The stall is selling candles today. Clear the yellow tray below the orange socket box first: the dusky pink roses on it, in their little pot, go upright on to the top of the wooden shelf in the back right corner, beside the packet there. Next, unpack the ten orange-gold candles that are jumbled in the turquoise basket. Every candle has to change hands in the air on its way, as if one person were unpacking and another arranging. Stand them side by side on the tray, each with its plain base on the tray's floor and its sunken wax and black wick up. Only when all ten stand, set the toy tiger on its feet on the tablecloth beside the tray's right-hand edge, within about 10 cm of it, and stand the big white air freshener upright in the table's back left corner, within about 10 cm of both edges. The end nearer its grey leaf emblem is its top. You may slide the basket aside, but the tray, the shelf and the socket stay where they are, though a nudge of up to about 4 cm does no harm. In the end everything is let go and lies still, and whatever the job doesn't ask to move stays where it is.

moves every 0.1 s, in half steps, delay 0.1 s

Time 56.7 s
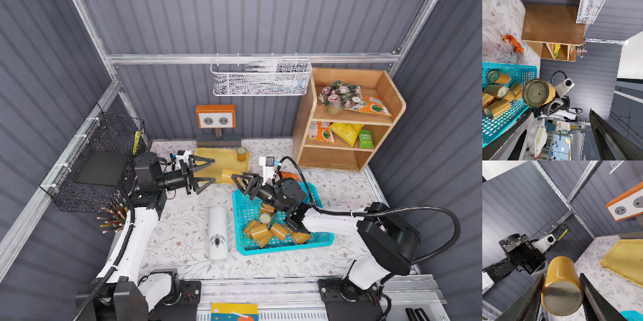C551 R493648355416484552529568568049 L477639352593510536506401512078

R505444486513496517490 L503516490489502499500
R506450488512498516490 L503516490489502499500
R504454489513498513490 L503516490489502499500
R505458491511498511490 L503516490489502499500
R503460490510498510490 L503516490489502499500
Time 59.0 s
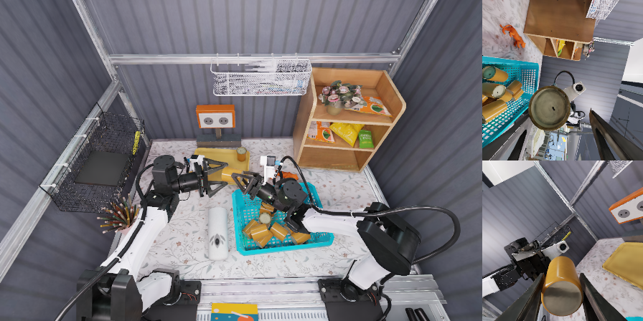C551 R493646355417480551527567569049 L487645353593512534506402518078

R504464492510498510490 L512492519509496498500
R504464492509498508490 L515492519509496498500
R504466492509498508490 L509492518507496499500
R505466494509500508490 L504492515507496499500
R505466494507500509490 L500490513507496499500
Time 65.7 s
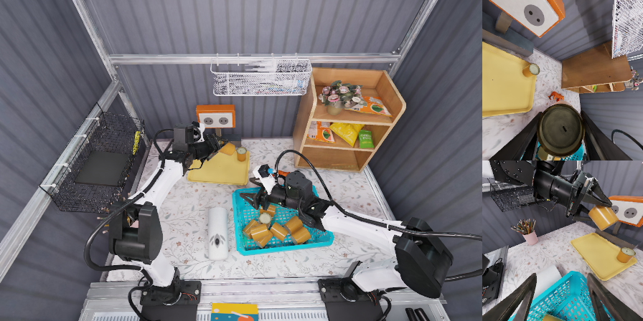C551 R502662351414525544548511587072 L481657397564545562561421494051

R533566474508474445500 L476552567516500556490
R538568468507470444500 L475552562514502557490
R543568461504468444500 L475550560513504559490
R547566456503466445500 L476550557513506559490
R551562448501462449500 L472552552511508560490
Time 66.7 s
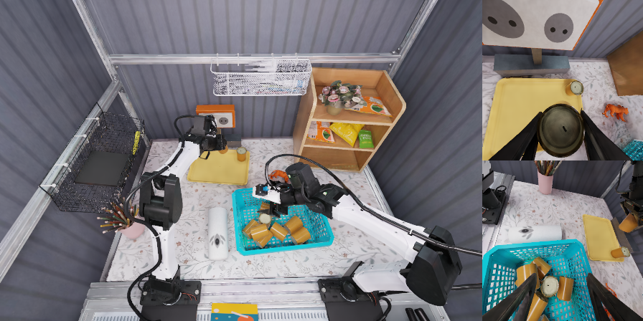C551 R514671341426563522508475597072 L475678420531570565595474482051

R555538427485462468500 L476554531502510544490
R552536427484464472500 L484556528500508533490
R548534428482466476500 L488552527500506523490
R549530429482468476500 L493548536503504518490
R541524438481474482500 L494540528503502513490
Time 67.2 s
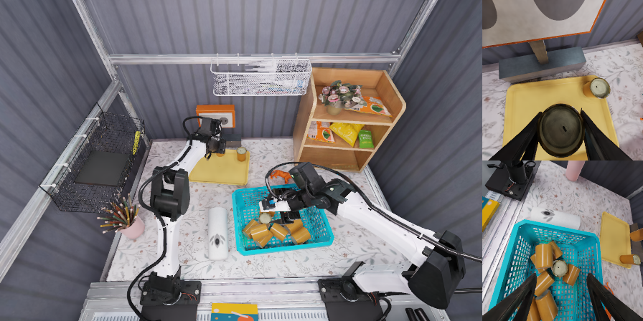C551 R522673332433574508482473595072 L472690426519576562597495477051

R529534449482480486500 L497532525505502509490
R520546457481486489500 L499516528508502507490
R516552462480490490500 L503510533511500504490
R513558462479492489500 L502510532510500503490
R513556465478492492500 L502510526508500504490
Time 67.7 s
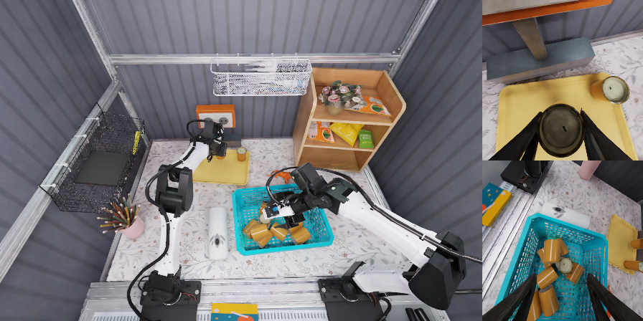C551 R524674328436576503472473592072 L472698428517578560597498476051

R509554470478494492500 L501508524508500504490
R508554471478496492500 L501506524508500504490
R506556472478496492500 L501506524508500504490
R505560471478496492500 L501508524507500502490
R507556469477496490500 L499504521507500502490
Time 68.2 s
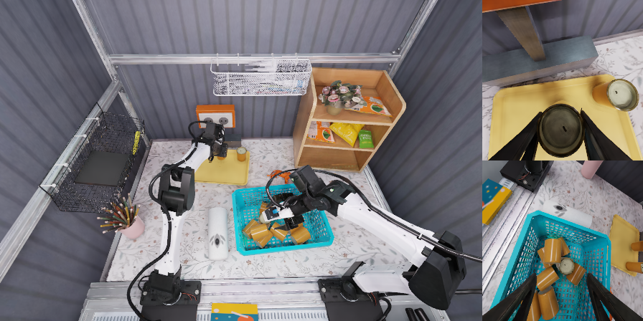C551 R524676328435576503471472592072 L473701430517578561597498476051

R508552468477498490500 L498500517507500502490
R509546470477498490500 L498494514507500502490
R511546469477498490500 L498492514507500502490
R514546469476498488500 L498492514507500502490
R513546467476498488500 L498492514507500502490
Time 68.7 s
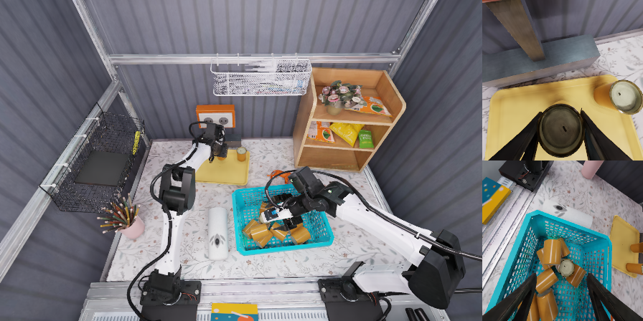C551 R523677328435576503471471591072 L473702431517578561597498476051

R513546467476498488500 L498494514507500502490
R513546467476498488500 L498494514507500502490
R514546469476498488500 L497494512507500502490
R514546469476498488500 L499496511507500502490
R514542469477498490500 L497498510
R512534470478498492500 L497498510
R514532472481498492500 L498500507
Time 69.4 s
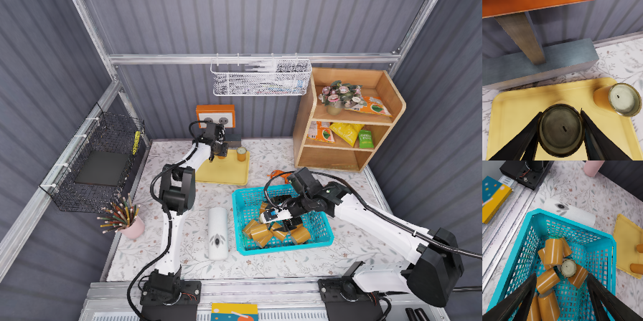C551 R523679328436577501470474592072 L473702432517577562597498476051

R514532472481498492500 L496502505
R514532472481498492500 L496502505
R512530473481498492500 L496502505
R512530473481498492500 L496502505
R512530473481498492500 L496502505
R512530473481498492500 L496502505
R512530473481498492500 L496502505
R512530473481498492500 L496502505
R512526476484500492500 L497502502
R509518483488500494500 L497504502
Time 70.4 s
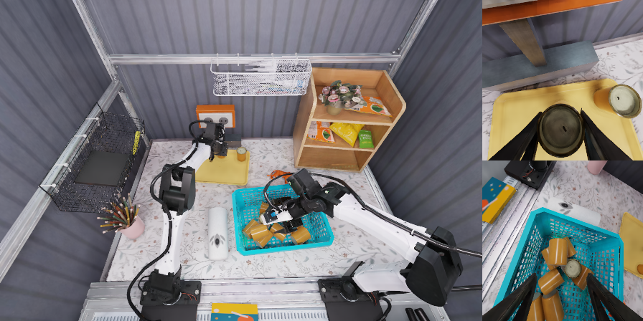C551 R524682326437578497469478593072 L473701433516576563597499476051

R505508491493500498500 L497506500
R502502496 L499506498
R500502497 L499508498
L499508498
L499508498
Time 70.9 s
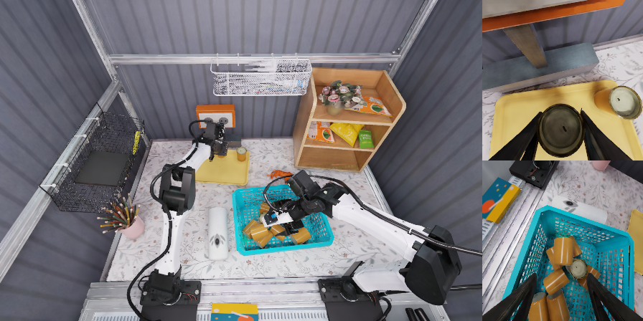C551 R524683324438579495468482593072 L473701433516575564597500476051

L499508498
R494512499 L500518503
R488524501497502502500 L501530507
R475548504496504505500 L503538510
R462562507499504508500 L503538513502500499490
R454566513503504510500 L503524513
R452560520504504512500 L504510515506500498490
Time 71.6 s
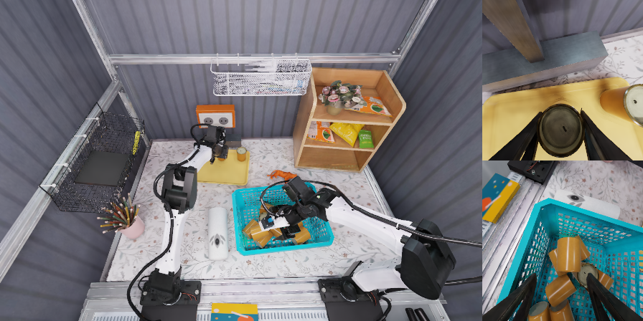C551 R522692323439579491469487594072 L473707434516576563597500476051

R456544524507504512500 L502510509
R463538521507504509500 L501512504
R472528516506504508500 L500508500500500500514
R477520516508504507500 L499508498500500500510
R484510515506504505500 L499508498498500501509
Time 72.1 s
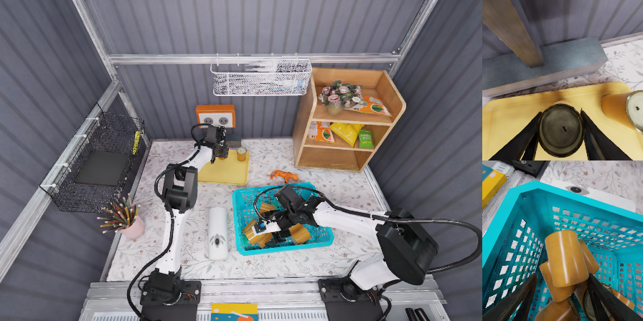C551 R517703324437577492470486594072 L474707436516574565597500476056

R487502513506502505500 L498512494
R491498512505502504460 L496504485
R493498511505502504460 L494492476
R496500508504502502460 L491472466
R496500508504502502468 L489454453
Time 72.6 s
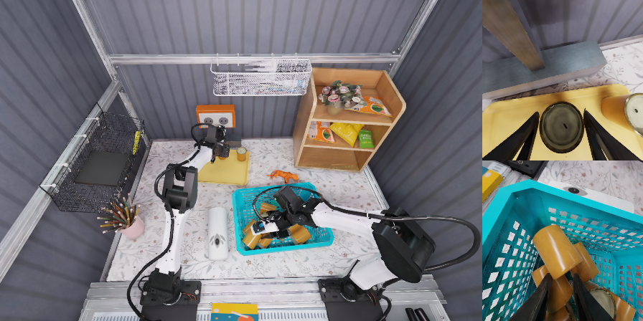C551 R516704325436576492471484594033 L474707437516573566597500476061

R495486509504502502477 L480420448498498497500
R495472509 L471390446501498492500
R495470506 L473400455501498489500
R492442509 L464408450501496482517
R490418510506502505500 L446424441494492476517
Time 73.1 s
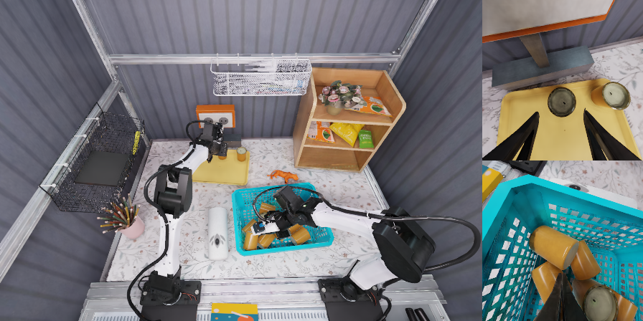C551 R516704324437577492471486595000 L472695430518572567597499475065

R477388523509504511500 L434428432494490469510
R469372532507508515500 L434414432497488464500
R457392546503510520500 L446414433500490464500
R452416552500514523500 L461420437501494466500
R449440558497514525500 L473432442503496468500
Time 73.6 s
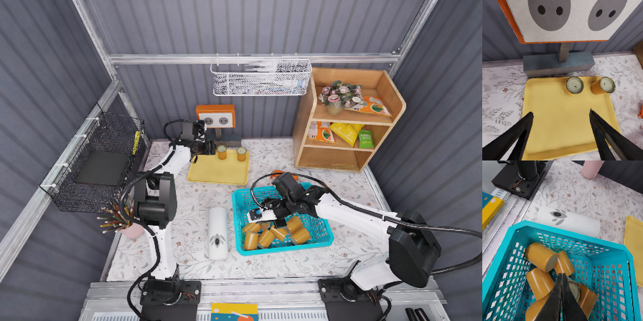C551 R511686330431572496475481595000 L458683420523569568597485483078

R442454568496516528500 L476442440501496469500
R437452582500516533500 L474446437501496469500
R434442592504518538500 L471444436501496469500
R432434596506516541500 L474440434503496468500
R431430597508516542500 L474440431503498468500
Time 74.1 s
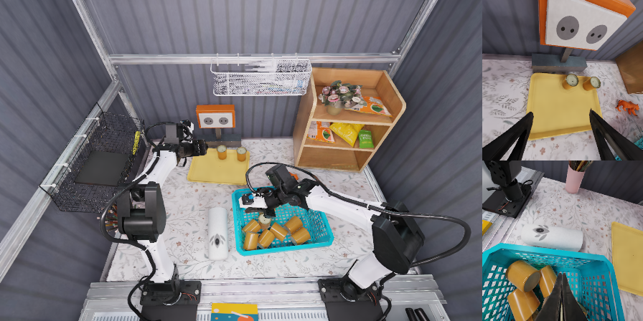C551 R501683339423563498485485598000 L451674411530564571595471486078

R436430593508514542500 L479446430502498470500
R438428596506512544500 L482448425503498468500
R439426598506512546500 L483450417503498468500
R449426588508510542500 L490458425502500470500
R454428584509508544500 L496458420504500469500
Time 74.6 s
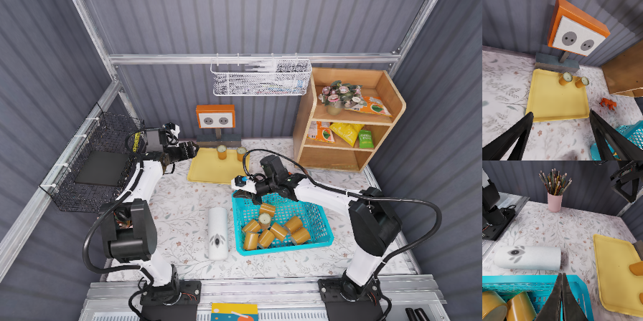C551 R490679353412547502495486599000 L445665399536557574590458489078

R454424584510506545500 L505460415504500466500
R462428578511506540500 L508470423501502469500
R468430576511504540500 L527468424501502469500
R471430573510502543500 L542472424503502468500
R476432567512502539500 L544486430501502472500
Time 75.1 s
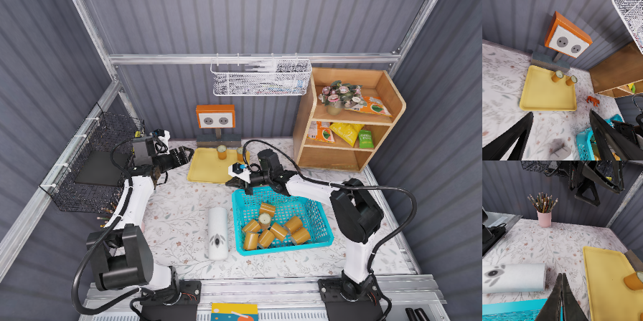C551 R483676364405530503500489599000 L444659387542548577583446489078

R482438565511502537500 L557486436499502473500
R484438561511500537500 L571484442500504474500
R487438555514500535500 L565494447497504477500
R494444551513500530500 L559496446497500477500
R499448541514500527500 L550496451497496477500
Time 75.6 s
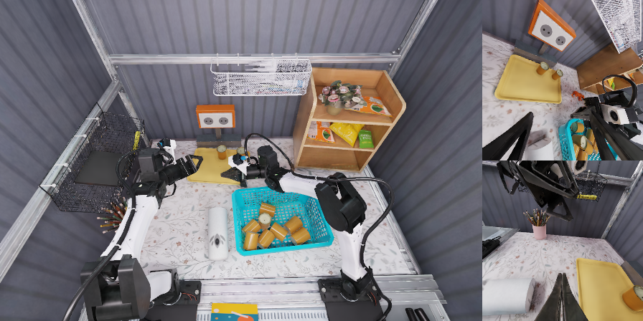C551 R479674373401514501500491600000 L456656375550541577575436486078

R499448538514500525500 L552502452497496477500
R500452533513502520500 L533500467498496481500
R502456529513504517500 L525504483498496484500
R504458528512504516500 L524508492497496487500
R504462528512506516500 L529512492496498488500
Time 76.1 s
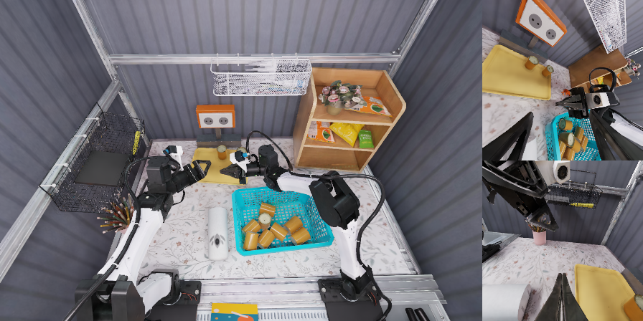C551 R478672376400506498498490600000 L464656370553536577569429486078

R505466529513506513500 L527512492496498488500
R505468529511508511500 L518510494497498490500
R504466528511508511500 L512514499497498492500
R504466528512508509500 L510516503495498494500
R505468526512508509500 L511518507496498495500
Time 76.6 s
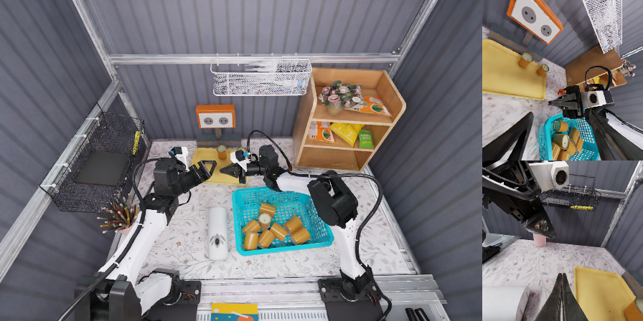C551 R478671376400503498497490599000 L469656370555533577566426485078

R505470526512508509500 L511522507495498496500
R505472526511508507500 L506520505495498496500
R505472526511508507500 L503516500495498496500
R505472526511508507500 L500514497495500496500
R505472526511508507500 L501514494
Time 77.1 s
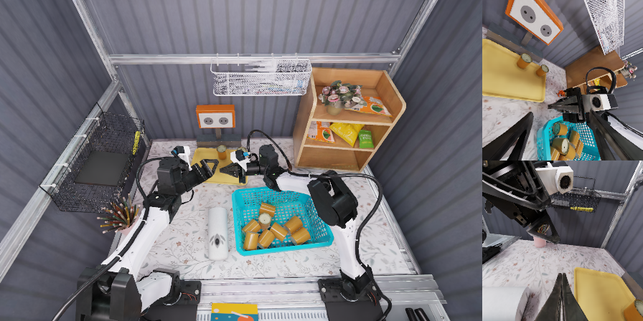C551 R478671376400503497497489599000 L470657372554533577565426486078

R505474526511508507500 L502514493495500496500
R506476524509508508500 L502514493495500496500
R505482519508508507500 L502514493495500496500
R502482516506506505500 L502516493493500498500
R502484516506506505500 L502516493493502498500
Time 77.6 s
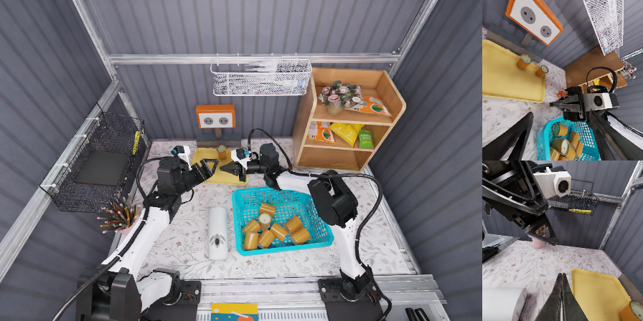C551 R478669377400501498498488599000 L470657372554532578565425486078

R502484516506506505500 L502516493
R502484516506506505500 L499516493
R502484516506506505500 L499516493
R502484516506506505500 L499516493
R503486513505506504500 L501516494
R503488510504506502500 L498516494
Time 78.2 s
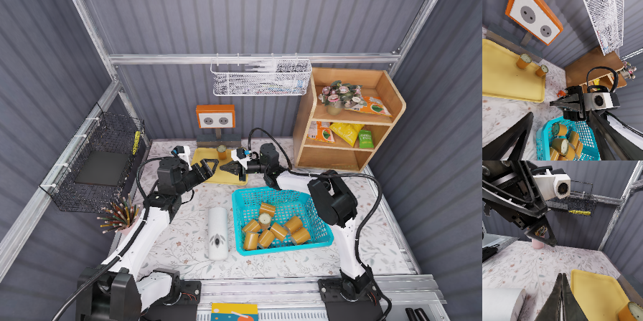C551 R478669378400501498498487599000 L470657372554532578565425486078

R502492509 L499516493
R501494507 L499516493
R501494507 L499516493
R501494507 L498516494
R502494506 L499516493
R501494504 L501514494
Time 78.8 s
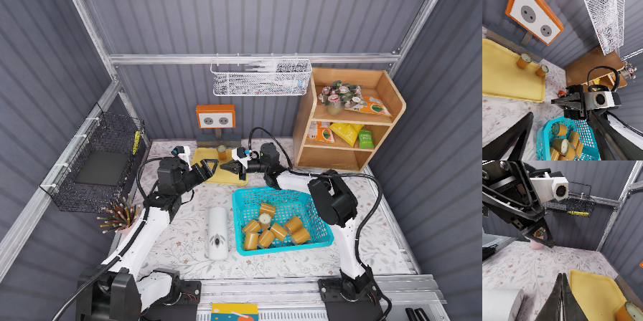C551 R478668379400500499499486599000 L470657372554532578565425486078

R501496504 L501512494
R501496502 L501512494
R501496502 L501512494
R501496502 L501512494
L501512494
R521496501501500502540 L501512494
R540498499501500502540 L501512494
R558500503490502497540 L499512496
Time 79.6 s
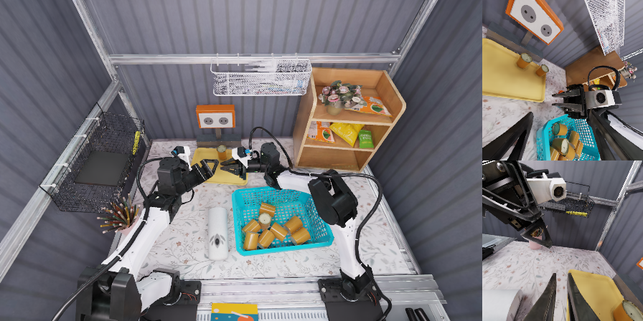C551 R479668380400500501501485599027 L470657372554533578565425486078

R567502498477500493535 L501512494
R546486494464500493527 L501512494
R527474489455500492510 L501512494
R512476486450500491500 L499512496
R506484488446502489500 L501512494
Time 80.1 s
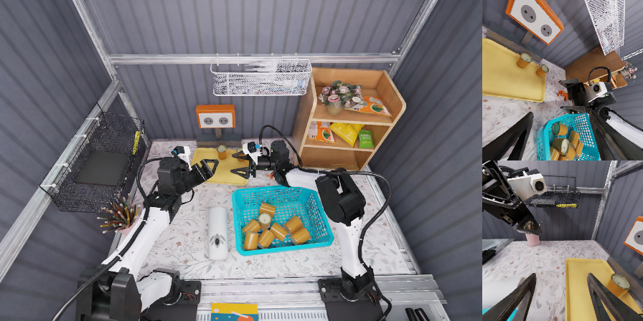C551 R489671385400505507507501600073 L470657372554533578565425486078

R505486491445504487500 L501510494
R504480492445506487500 L501510494
R508474491446506489500 L501510494
R511472491446508489500 L502510493
R514474489446510489500 L504510495
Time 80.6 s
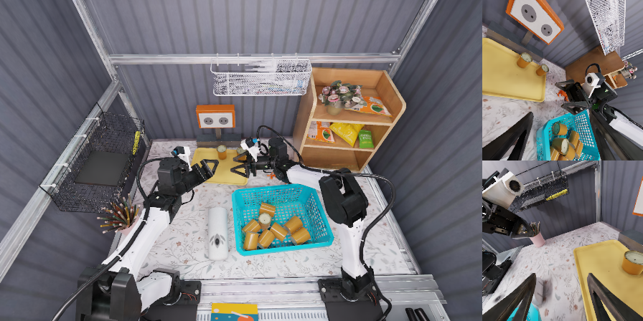C551 R490674386401515507512534593073 L470658372554533577565425486078

R517476489445510487500 L501510494
R519476488445512487500 L501508494
R519474485447512488500 L501510494
R521474481447512488500 L504510495
R523474477447512488500 L502510496
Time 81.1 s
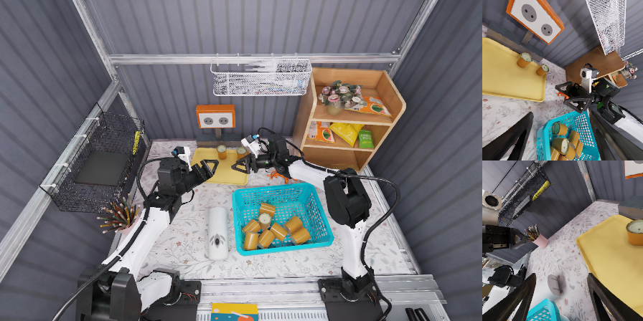C551 R492675386404527508523561576073 L470658372554533577565425486078

R524472476447514488500 L501508494
R525472473447514488500 L501508494
R526470472447516488500 L502508496
R527470469447516488500 L502508496
R529470465449516486500 L501508494
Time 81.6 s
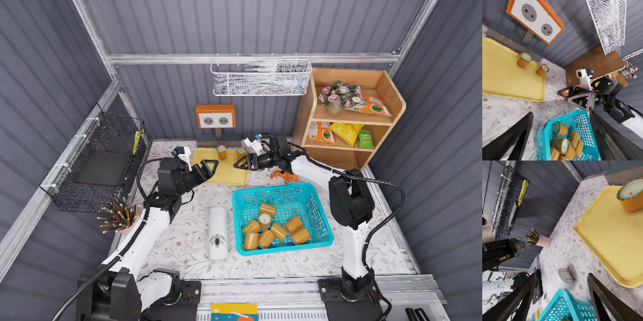C551 R495676385408538507536579549073 L470658372554533577565425486078

R529468462449516486500 L501508494
R532468460449516486500 L502508496
R532468457449516486500 L502508496
R534468453449518486500 L502508496
R535468450449518486500 L501508494
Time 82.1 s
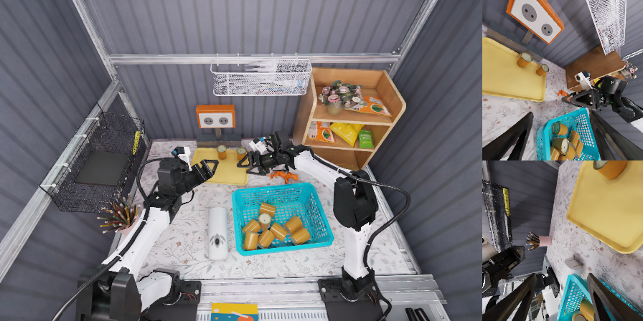C551 R500676381413549504549585518073 L470658372554533577565425486078

R537466446449518486500 L501508494
R537464446451518485500 L501508494
R537464443451520485500 L502508496
R539464439449520484500 L502508496
R541464435449520484500 L502508496
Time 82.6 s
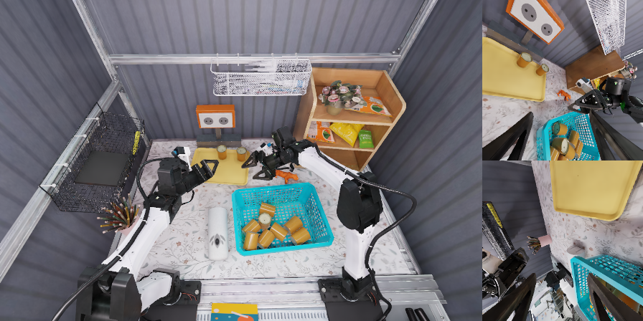C551 R506675375419558499558580485073 L470658371554533577565425486078

R541462435449520484500 L502508496
R544468433448520482500 L502508496
R543472431450520481500 L502508496
R543482428448522479500 L500506497
R544490426448522479500 L500506497
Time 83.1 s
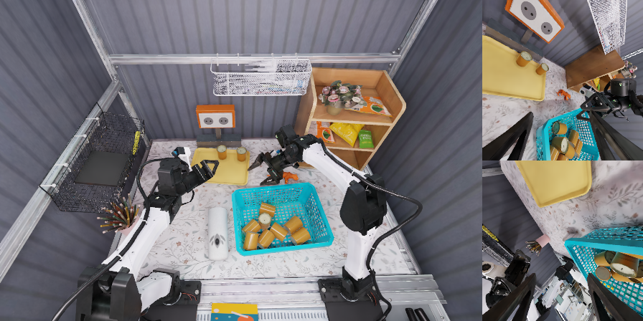C551 R511673369425565493562567459073 L471658371555533577564425487078

R544496426448522479500
R545502424448522479500
R547510420447522478500
R546516416445522475500
R548514415445524475500
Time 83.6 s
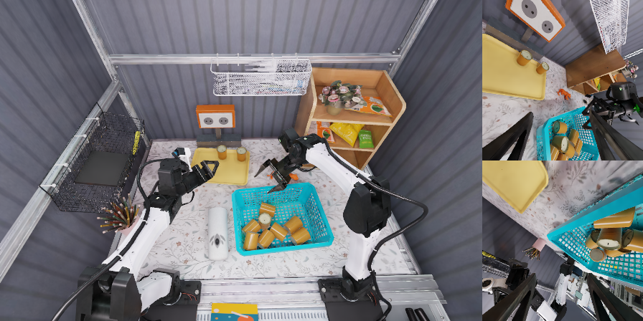C551 R518675360433572483561541432073 L471659371555534576564425487078

R548510415445524475500
R548510412446524473500
R547510413446522473500
R534504426458516479500
R522512437469510486500
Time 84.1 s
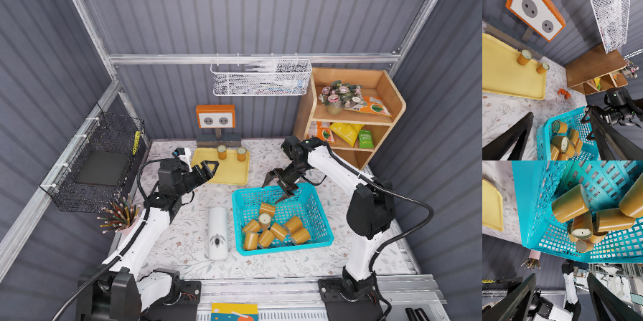C551 R525679351441576473554513417073 L471659371555534576564425487078

R514516446477506490500
R508520448482504493500
R504516456486502495500
R502510460488502497500
R502500463489500499500
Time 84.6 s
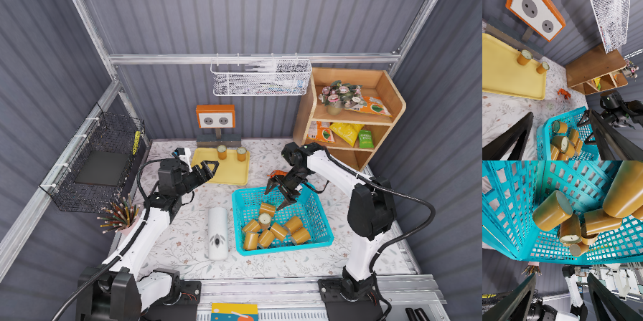C551 R527685348443576470550503413073 L471659371555534576564425487078

R501500462492500499500
R499502460492498499500
R498506458490498500500
R497506460490496500500
R498500461490496500500
